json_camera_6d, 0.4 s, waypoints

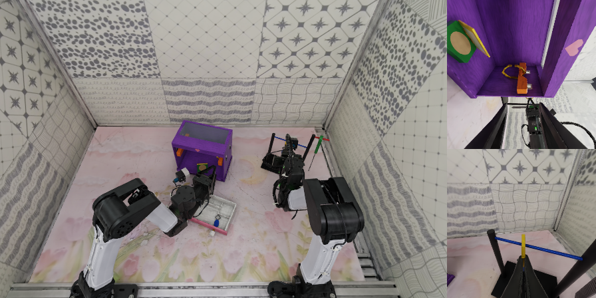R 245 -3 937, 16 -70 69, 99 12 -10, 4. L -40 89 912, 47 -66 58, 2 -65 -76, 49. Camera 884, 1 -63 -78
{"right": {"position": [0.245, -0.003, 0.937], "rotation": [0.011, -0.701, -0.713, 0.987, 0.121, -0.105], "gripper": 0.004}, "left": {"position": [-0.040, 0.089, 0.912], "rotation": [-0.881, -0.370, 0.295, 0.019, -0.651, -0.759], "gripper": 0.049}}

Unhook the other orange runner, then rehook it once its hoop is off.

{"right": {"position": [0.234, 0.000, 0.944], "rotation": [0.027, -0.691, -0.722, 0.977, 0.171, -0.128], "gripper": 0.000}, "left": {"position": [-0.040, 0.090, 0.912], "rotation": [-0.879, -0.369, 0.304, 0.017, -0.660, -0.751], "gripper": 0.049}}
